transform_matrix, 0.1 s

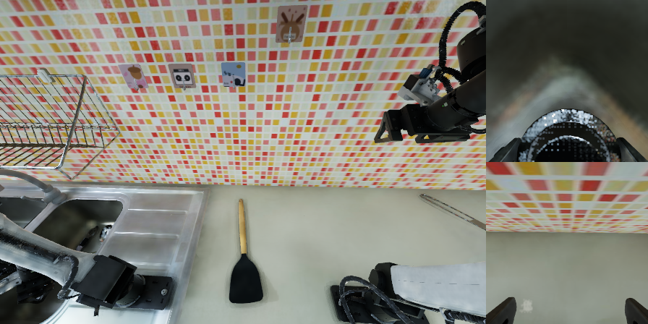R 271 -355 321, 48 0 -88, 0 -100 0, 92. L 8 698 -106, -34 31 -89, 69 72 -1, 77. Camera -80 -4 565, 73 6 -68, 5 -100 -3
right matrix: 0.875 0.000 0.483 0.271 0.001 -1.000 -0.002 -0.355 0.483 0.002 -0.875 0.321; gripper: 0.092
left matrix: -0.638 0.692 -0.337 0.008 0.620 0.721 0.308 0.698 0.456 -0.012 -0.890 -0.106; gripper: 0.077

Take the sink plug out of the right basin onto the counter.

right matrix: 0.859 0.060 0.508 0.268 0.040 -0.998 0.051 -0.336 0.510 -0.023 -0.860 0.319; gripper: 0.074
left matrix: -0.642 0.715 -0.275 0.021 0.644 0.698 0.312 0.684 0.415 0.023 -0.909 -0.086; gripper: 0.036
